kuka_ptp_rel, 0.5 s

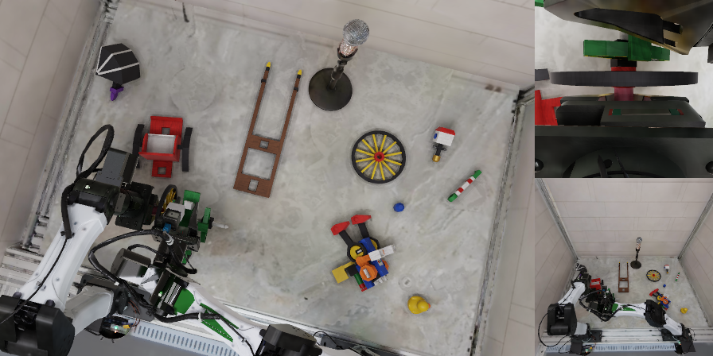R joints 78 134 111 -37 67 59, 259 176 155, 94 0 -34, 0 100 1, 39. L joints 1 82 54 -61 16 -92, 230 261 91, 0 -29 -96, -100 -3 1, 20. Camera 236 -15 1139, 13 3 -99, 24 -97 0

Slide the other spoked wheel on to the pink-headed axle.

R: PTP_REL {A1 0.62, A2 -9.69, A3 -4.26, A4 -19.51, A5 -1.30, A6 0.10}
R: GRIP(44.4)
L: PTP_REL {A1 0.11, A2 -0.24, A3 -0.15, A4 0.07, A5 0.16, A6 0.10}
L: GRIP(6.4)
